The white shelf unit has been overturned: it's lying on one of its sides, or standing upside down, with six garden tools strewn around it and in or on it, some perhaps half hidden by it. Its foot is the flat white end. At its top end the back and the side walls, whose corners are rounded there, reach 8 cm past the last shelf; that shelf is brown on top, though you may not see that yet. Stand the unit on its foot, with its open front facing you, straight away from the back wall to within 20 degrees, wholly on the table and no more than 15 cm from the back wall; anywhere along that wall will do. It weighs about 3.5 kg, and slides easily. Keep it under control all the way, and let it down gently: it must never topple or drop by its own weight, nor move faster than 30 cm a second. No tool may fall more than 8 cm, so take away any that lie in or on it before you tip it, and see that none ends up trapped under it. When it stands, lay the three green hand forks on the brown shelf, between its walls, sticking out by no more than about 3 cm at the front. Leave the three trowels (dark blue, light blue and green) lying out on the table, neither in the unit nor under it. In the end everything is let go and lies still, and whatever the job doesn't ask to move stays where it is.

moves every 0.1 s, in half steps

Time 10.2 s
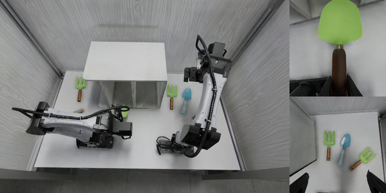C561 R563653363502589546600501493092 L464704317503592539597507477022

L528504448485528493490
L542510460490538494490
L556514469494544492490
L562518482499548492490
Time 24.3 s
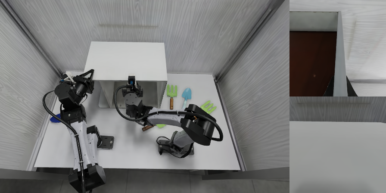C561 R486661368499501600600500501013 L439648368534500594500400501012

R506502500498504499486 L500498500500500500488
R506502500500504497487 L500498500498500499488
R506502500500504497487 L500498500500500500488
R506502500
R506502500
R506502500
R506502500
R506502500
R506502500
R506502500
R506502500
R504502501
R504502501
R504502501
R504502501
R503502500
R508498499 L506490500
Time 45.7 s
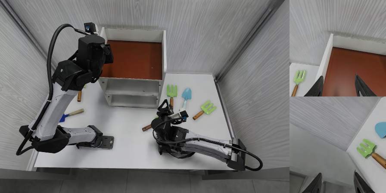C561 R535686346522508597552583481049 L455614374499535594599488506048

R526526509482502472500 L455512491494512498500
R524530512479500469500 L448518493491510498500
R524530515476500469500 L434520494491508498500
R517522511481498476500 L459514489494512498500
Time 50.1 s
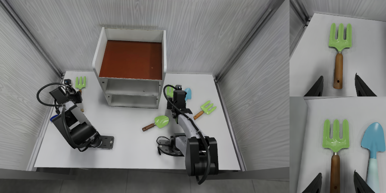C561 R549712363508572569599500489049 L394709372487564576599500517048

L507514498504508498500
L507514498504508498500
L507514498504508498500
L507516498504508498500
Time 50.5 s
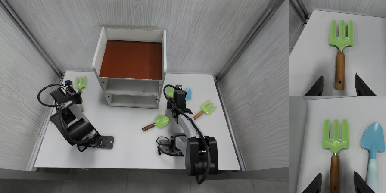C561 R549712364508572569599500489049 L393712372487564576599501516048

L508510496504508498500
L510504498505508497500
L511496499507508498500
L513496500507506498500
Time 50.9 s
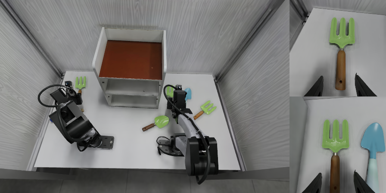C561 R549712364508572569599500489049 L393714372487565575599501516048

L513496500505506497500
L511496499505506497500
L510494501505506497500
L507494501504504498500
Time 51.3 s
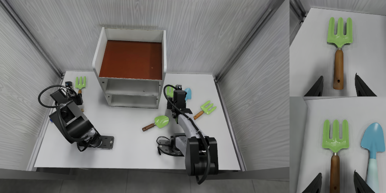C561 R549712364508572569599500489049 L394714371490564576599499514048

L503492503
L500494500
L499496502
hold
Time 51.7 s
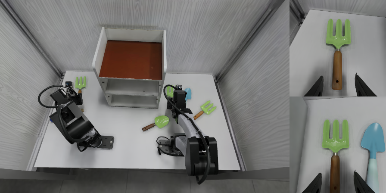C561 R549712364508572569599500489049 L395713372490563577599499513048

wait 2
R500520506
R501540514
R502566510494500500500
R501592496487500500500
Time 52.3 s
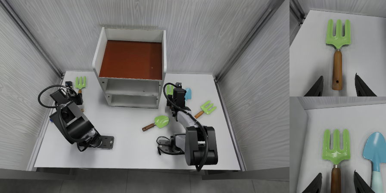C561 R550714371508567574599501488049 L395713372490563577599499513048

R501594483484500500500
R501586477483500499500
R499562473484498500500
R500544469487498500500
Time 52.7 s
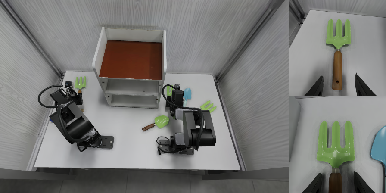C561 R550722372508569572599501488049 L395713372490563577599499513048

R500532469490498499500
R499530470490498499500
R497530469490498499500
R497530469490498499500
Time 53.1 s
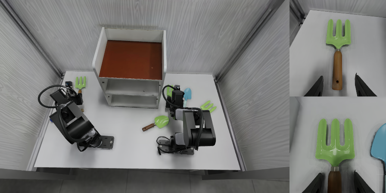C561 R550723371508570571599500488049 L395713372490563577599499513048

R498524475492498501460
R499514486496500499460
R498506493497500500471
R500506494497500500479
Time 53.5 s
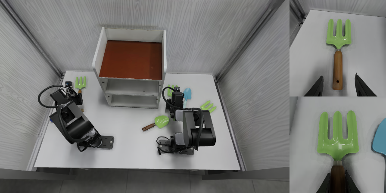C561 R550725369508571570599500489021 L395713372490563577599499513048

R501506493497500500479
R500506494497500500479
R500506494
R500506494
R500482494
R500458494
R500440503
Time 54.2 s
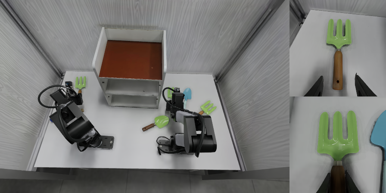C561 R550725365508576565599499489021 L395713372490563577599499514048

R499426523508500499490
R499428538516500500490
R500432547521500500490
R499444544520500501490
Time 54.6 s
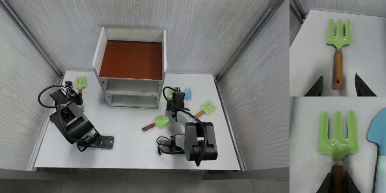C561 R550722363508577563599499489021 L395713372490563577599499514048

R499448538518500500490
R499450538517500501490
R499450538517500501490
R498458533514500499490
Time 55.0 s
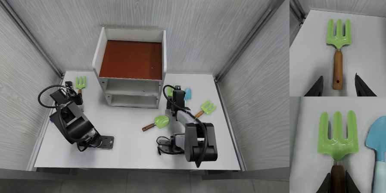C561 R550718366508574567599500489021 L395713372490563577599499514048

R499474520508500499490
R499486510
R503492505
R502496504
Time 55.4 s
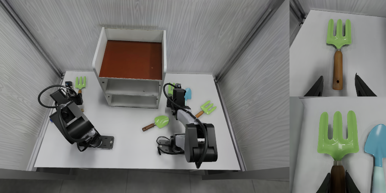C561 R550716368508572569599500489021 L395713372490563577599499514048

hold
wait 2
R504472501502500501490 L498512509
R504444501503500503490 L496524520
R503418503506500505490 L498536524
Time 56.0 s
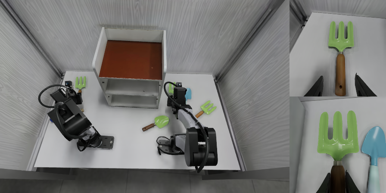C561 R550711368508572568599500488021 L393715374489561578599501514048

R502410507508498506490 L502540523
R502412504506498508490 L502538523
R499416502505496507490 L499534523
R494414500505496507490 L499532523
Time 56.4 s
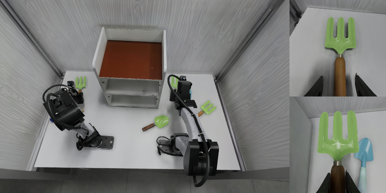C561 R551695369507571571599502487021 L393721378490562577599500513048

R494414500505496507490 L496528523498500499500
R494444500503496505490 L496516520
R494444500503496505490 L494510519
R494442495500496506490 L495504522
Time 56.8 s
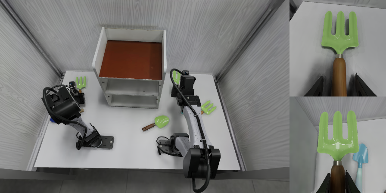C561 R551684369506569572599504488021 L393725379490563577599499513048

R494422498503496505490 L493506523
R496440502505498507490 L494504519
R496442499503498505490 L495502512
R495442493499498507490 L498500509
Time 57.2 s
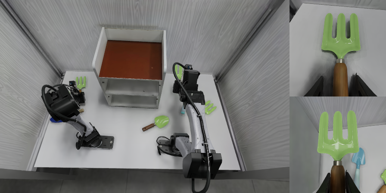C561 R551672368505567574599506489021 L392726381490562577599500513048

R493424496502498507490 L499502507
R493448502502498507490 L499500507
R492452501499498507490 L498502506
R490450497496498507490 L499502504
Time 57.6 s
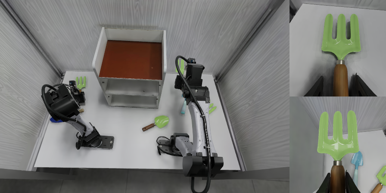C561 R550660368504566575599507489021 L392726382490562577599500513048

R489430501501498508490
R489450504502498507490
R486452504502498507490
R483452501496498507490
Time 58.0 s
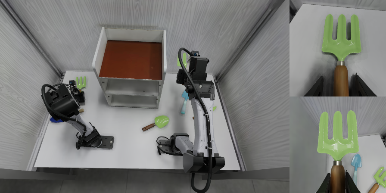C561 R550648368503564577599508489021 L392726382490562577599500513048

R479432503501498508490
R479452503502498507490
R475454505500498506490 L501500498500500500460
R472452505498498506490 L501500498500500500460
